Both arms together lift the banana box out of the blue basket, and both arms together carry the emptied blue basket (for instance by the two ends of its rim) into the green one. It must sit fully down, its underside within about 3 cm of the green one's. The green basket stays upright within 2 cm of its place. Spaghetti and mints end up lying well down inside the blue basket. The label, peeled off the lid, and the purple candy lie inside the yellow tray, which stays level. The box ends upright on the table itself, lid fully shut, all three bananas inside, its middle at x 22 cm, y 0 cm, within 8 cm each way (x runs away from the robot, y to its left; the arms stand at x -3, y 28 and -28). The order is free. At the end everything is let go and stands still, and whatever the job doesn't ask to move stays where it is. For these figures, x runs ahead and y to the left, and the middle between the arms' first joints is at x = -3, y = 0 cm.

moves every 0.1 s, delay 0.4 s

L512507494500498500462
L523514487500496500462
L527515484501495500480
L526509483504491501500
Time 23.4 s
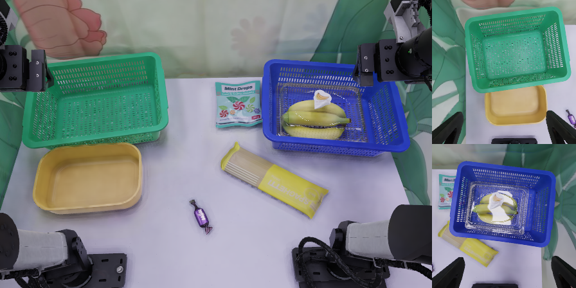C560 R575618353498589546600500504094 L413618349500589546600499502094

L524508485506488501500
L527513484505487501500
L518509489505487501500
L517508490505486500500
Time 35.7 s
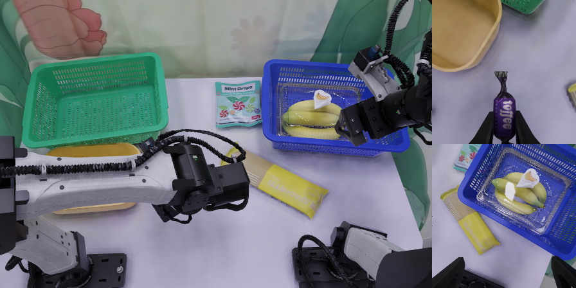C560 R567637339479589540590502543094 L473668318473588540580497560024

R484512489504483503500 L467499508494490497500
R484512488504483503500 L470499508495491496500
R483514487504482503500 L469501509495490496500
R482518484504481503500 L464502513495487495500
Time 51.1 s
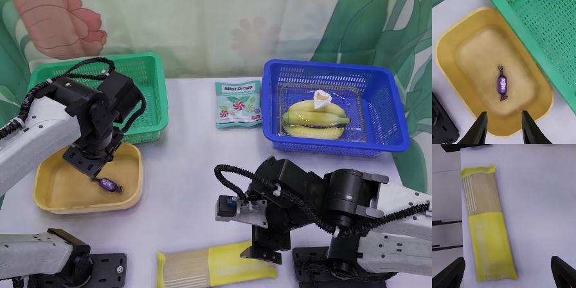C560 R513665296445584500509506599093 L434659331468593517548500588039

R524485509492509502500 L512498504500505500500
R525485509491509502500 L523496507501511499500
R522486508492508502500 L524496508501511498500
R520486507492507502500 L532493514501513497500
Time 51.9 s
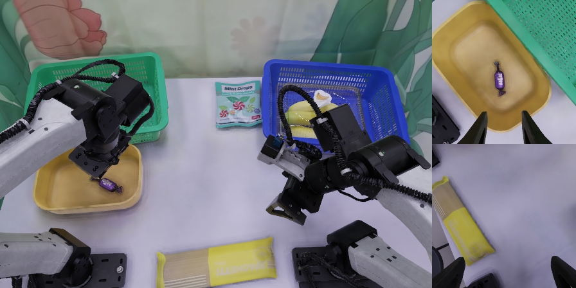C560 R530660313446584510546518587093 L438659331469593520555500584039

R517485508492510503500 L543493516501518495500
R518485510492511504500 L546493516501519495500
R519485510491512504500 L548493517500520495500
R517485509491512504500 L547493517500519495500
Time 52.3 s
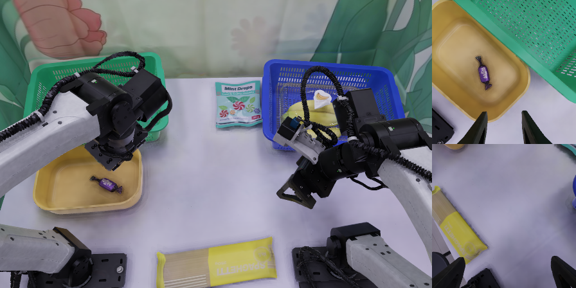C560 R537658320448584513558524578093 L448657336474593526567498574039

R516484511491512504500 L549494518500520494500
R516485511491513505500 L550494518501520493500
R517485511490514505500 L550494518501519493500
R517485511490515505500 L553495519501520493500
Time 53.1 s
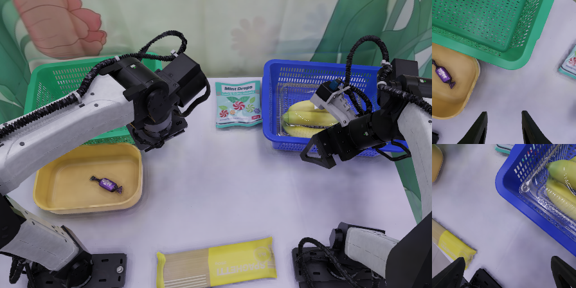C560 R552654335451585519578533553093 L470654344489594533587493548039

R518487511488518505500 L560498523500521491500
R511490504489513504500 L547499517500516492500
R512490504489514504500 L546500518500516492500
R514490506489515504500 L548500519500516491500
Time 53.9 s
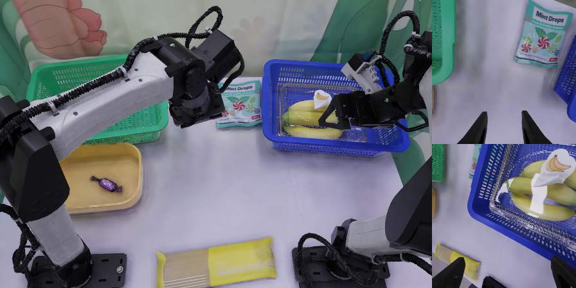C560 R564649348454585524588541525093 L493654356507594533597485521039

R526498518488517503500 L554501526499516490500
R519499511490513503500 L542504518499513493500
R518505510491510502500 L538508516498512494500
R519508513493507502500 L537508517498512494500
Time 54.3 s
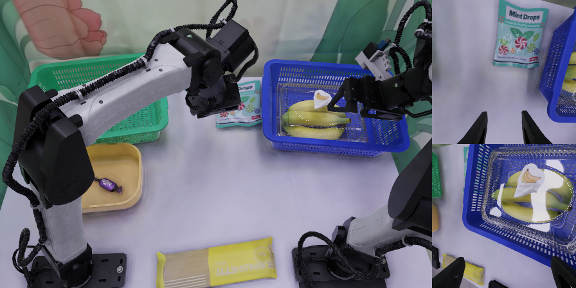C560 R570647355456586526590543511093 L503654362516594531597480511039

R522511518494506501500 L540508519498512493500
R522512518495505501500 L534512516497511495500
R514506510496504500500 L522511508496508497500
R512503509498503500500 L517512507497506498500
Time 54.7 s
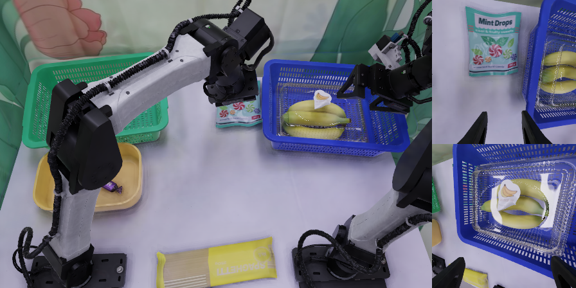C560 R576649362457587526589545498093 L515654368524592530597474501039

R511503507 L514513506497505498500
R512505508 L515514507498504498500
R511506507 L515515507497504498500
R509504506 L514514507497504499500
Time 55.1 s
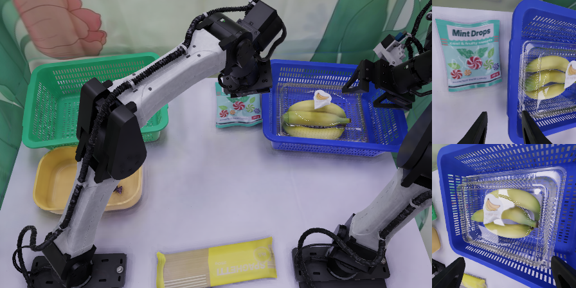C560 R581653367457587524589545494093 L523656373530591529595470494039

R508502506 L514512506498504498500
R508501505 L512513505498504498500
R508502505 L511513504498503499500
R507502504 L512514505498503498500
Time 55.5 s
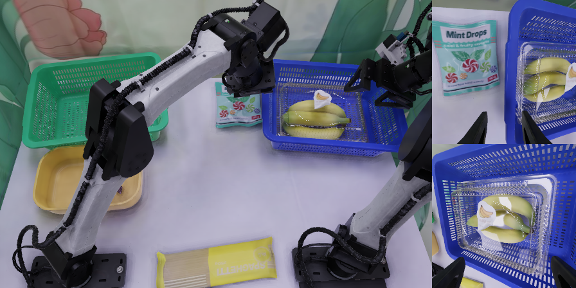C560 R584656370457587525589545492093 L525658375530591528595470494039

R506501502 L511512504498503498500
R504500500 L509510502498503499500
R503498499 L509508502498503498500
R503498499 L508509502498503498500
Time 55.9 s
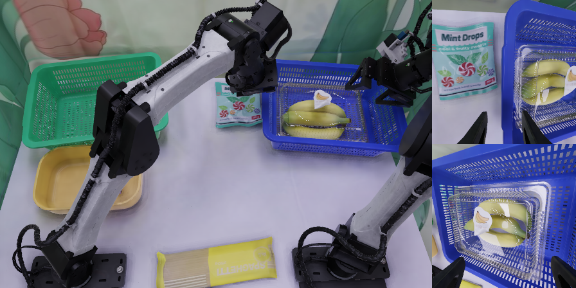C560 R586657372458587525589545492093 L527659377531591528595470493039

R503498498 L507510501498503499500
R503498498 L507510501498503499500
R502499497 L507508501498503499500
R500500495497499501500 L505505501498502499500
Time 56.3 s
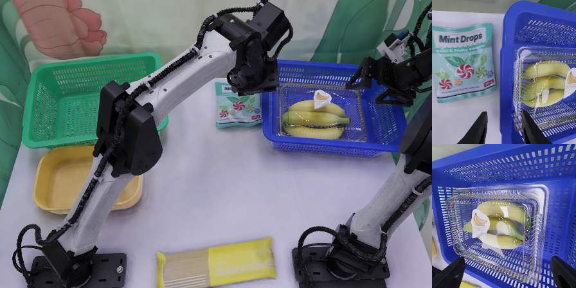C560 R586657373458587525589545492093 L527660377531591528595470493039

R498501494497499501500 L502500501
R497501495497499501500 L500498500
R498500496 L498499500
R498500498
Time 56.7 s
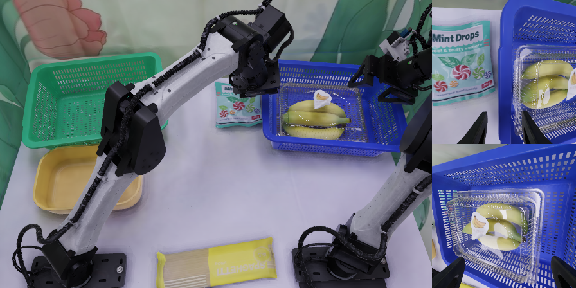C560 R587657374458587526589545492093 L529662377531591526595470492039

hold
hold
hold
hold
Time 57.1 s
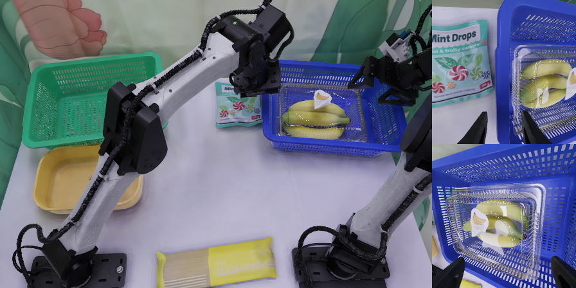C560 R587657373458587524589545491093 L529662378532591525595469491039

R499505499 L498506499499500500500
R499510497500501500500 L498513498498501501500
R498515495 L497520497497501501500
R497519494501502500500 L500518499498501500500
R499518498502502499500 L504517500
R501516501504502498500 L506519500499501499500
R503513504505502497500 L506526500
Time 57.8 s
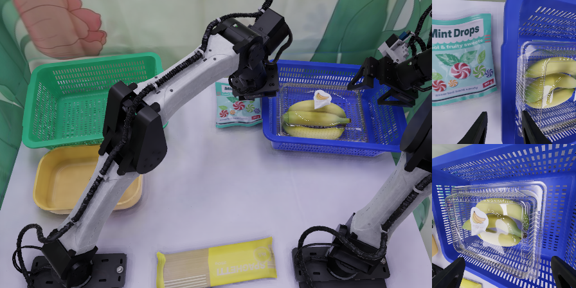C560 R587658372457588522588546490093 L528666377530593522595471492039

R503515504505502497500 L508532500498501500500
R502513504505502497500 L510537499497502499500
R502513504505502497500 L510542498495502499500
R501509505504502498500 L513544496494502496500
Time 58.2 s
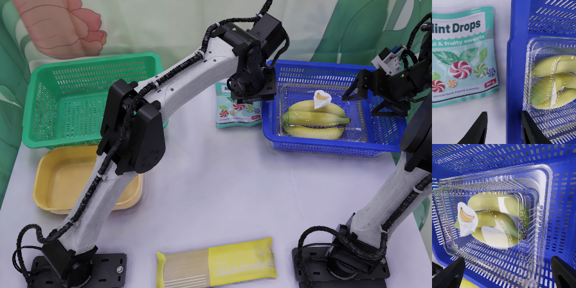C560 R585665370456587519588547489093 L528668376531593520595470492039

R499507505504502498500 L514546495493502494500
R499504505504502498500 L511544494494501497500
R496503503503503499500 L512531495496500496500
R494500504503503499500 L512522495498499495500
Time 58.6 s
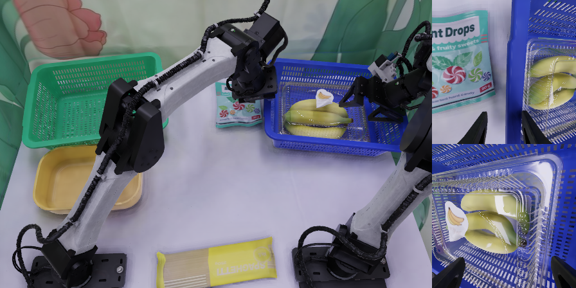C560 R585670369456588520588546489093 L530669378536591520593465492039

R492499504503502499500 L512519496498499494500
R492497504503502499500 L510514497498498495500
R492496503503502498500 L510508497499498495500
R492495503503502498500 L511506497499498494500
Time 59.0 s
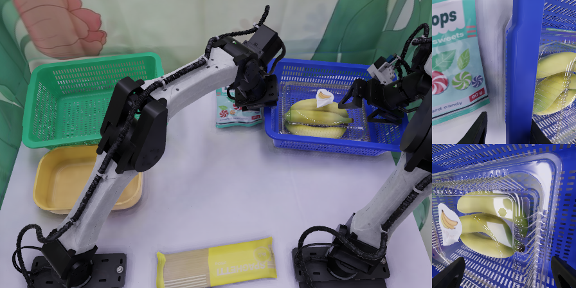C560 R585672370457588522588546489093 L533677377542590516591459491040

R491495503503502498500 L513505497499498493500
R491493503504502499500 L513503497499498493500
R490492503504501500500 L511501497500498494500
R490492503504501500500 L510500497500499495500
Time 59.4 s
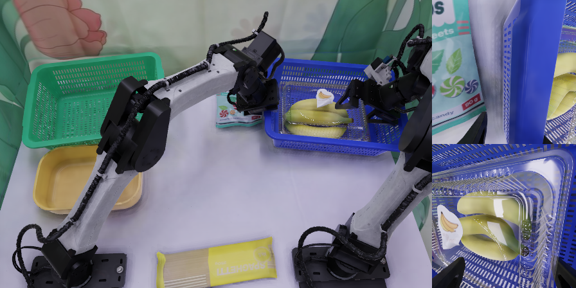C560 R584673370457588521588546489093 L535680377545588515589456492040

R490492503504501501500 L509498497500499495500
R489492502504501501500 L508497496500499496500
R489492502504501501500 L508497496500499496500
R489492502504501501500 L508497496500499496500
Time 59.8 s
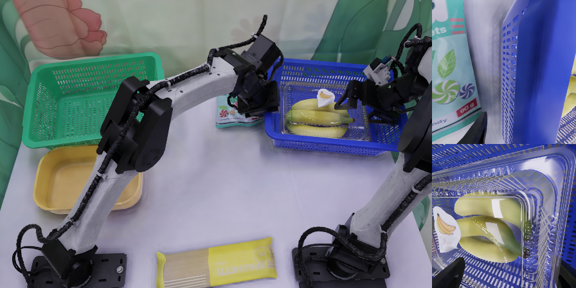C560 R584674370459589521589544488093 L536682377548587515588453492040

R489492503503501502500 L508497497500499497500
R490494502502500503500 L507496497
R490496501501500504500 L508495497
R490497500501499505500 L507496496
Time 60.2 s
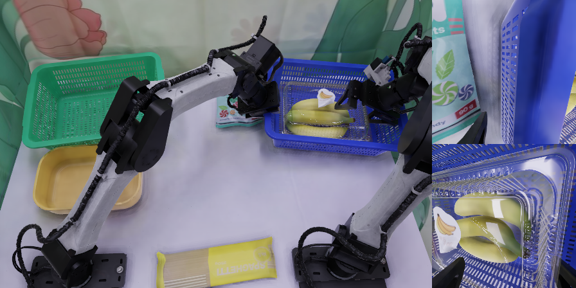C560 R584673370461589522590543488094 L536682377548586515588452493040

R490497500500499505500 L507496496
R490497499500499505500 L507496497
R490497499500499505500 L507496496
R487492497500499505500 L511481496502501494500
